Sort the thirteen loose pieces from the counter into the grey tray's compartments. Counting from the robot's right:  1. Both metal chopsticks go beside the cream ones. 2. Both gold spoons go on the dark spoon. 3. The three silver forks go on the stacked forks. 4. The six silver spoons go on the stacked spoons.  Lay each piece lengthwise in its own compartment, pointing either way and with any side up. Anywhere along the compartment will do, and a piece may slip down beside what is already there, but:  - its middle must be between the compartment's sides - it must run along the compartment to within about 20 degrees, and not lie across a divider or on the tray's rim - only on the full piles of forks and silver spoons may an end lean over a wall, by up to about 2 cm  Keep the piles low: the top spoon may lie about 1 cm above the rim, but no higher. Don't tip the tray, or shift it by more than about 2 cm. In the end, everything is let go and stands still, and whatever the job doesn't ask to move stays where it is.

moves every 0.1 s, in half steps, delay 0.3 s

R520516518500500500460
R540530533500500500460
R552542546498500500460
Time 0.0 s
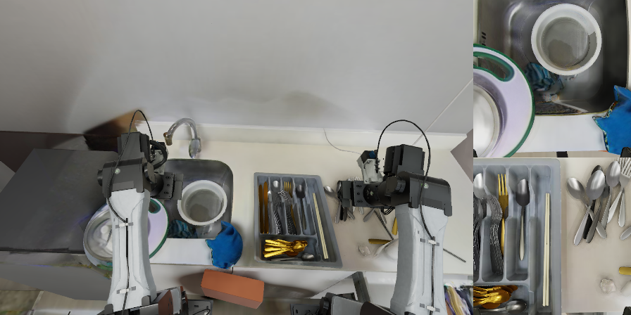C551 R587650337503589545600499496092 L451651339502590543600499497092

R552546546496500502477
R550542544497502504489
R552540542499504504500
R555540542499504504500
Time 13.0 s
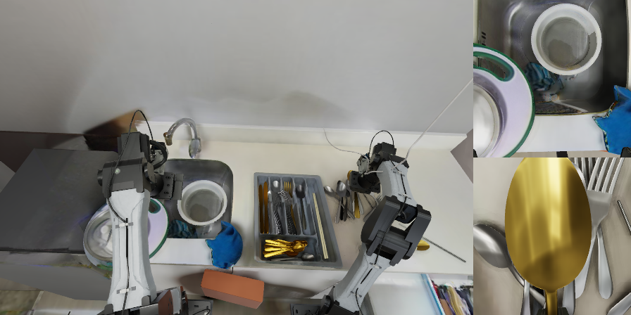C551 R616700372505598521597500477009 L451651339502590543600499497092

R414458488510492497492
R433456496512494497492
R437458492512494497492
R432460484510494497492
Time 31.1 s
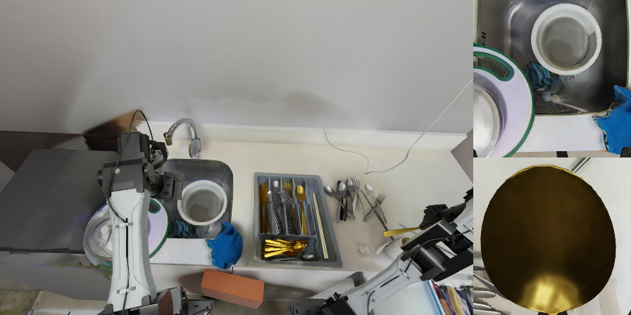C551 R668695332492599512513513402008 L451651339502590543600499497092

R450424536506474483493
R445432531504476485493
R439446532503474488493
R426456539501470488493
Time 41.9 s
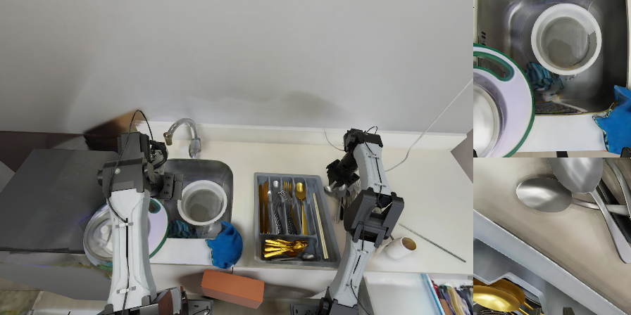C551 R599695372493600498556502417016 L451651339502590543600499497092

R554494510505562505500
R555494507505562505500
R555494503503562506500
R555494501503562506500
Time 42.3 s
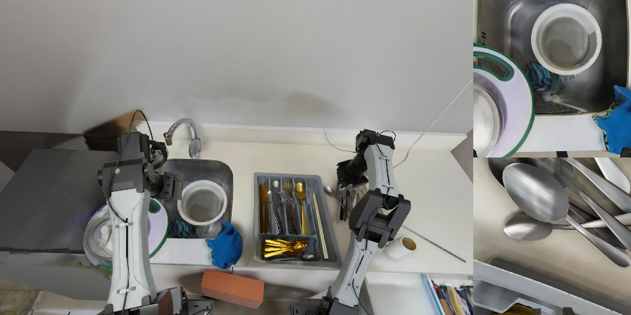C551 R609694373493600502528504404016 L451651339502590543600499497092

R555494501505562505500
R554494495503562506500
R556494495502562504500
R556494495502562504500
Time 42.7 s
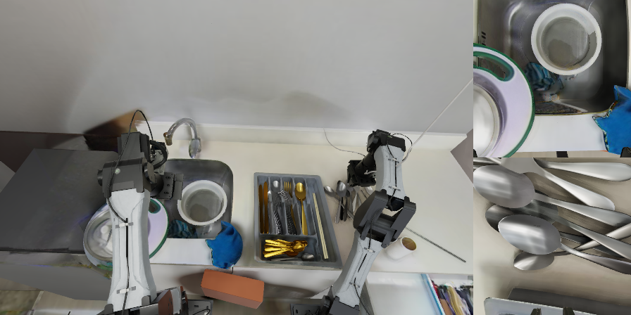C551 R619695373494600506499506400016 L451651339502590543600499497092

R555494491500562504500
R555496489500562504500
R557496489502562504500
R559496487500562502500
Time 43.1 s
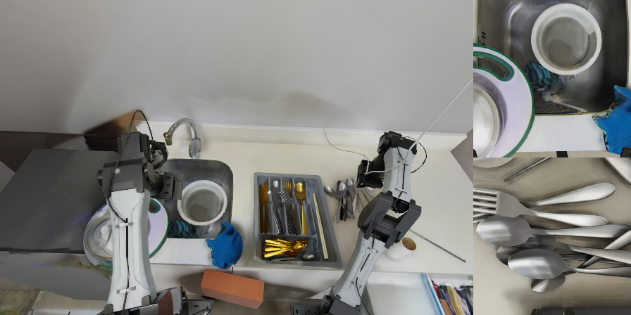C551 R626694373495600508475507403016 L451651339502590543600499497092

R556506483500562502500
R556516483498562500500
R556522481498562500500
R558526481500562500500
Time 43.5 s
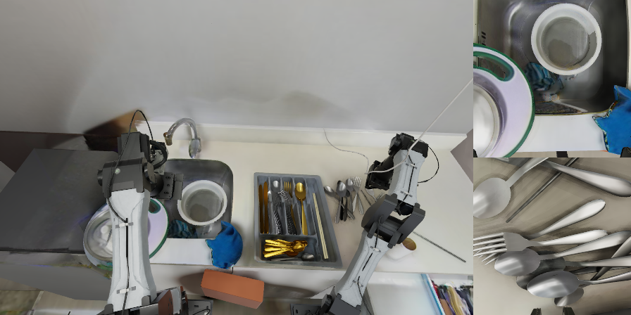C551 R635694371496599510449506414016 L451651339502590543600499497092

R557520485503564496500
R550514482503564496500
R536516485502550498500
R527516489500536498500
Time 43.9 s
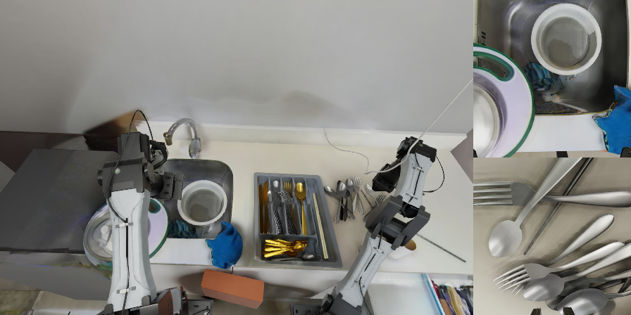C551 R644698369501599512425509434016 L451651339502590543600499497092

R523518489500526500500
R519524490498520500500
R517528488496518500500
R515524488496514500500
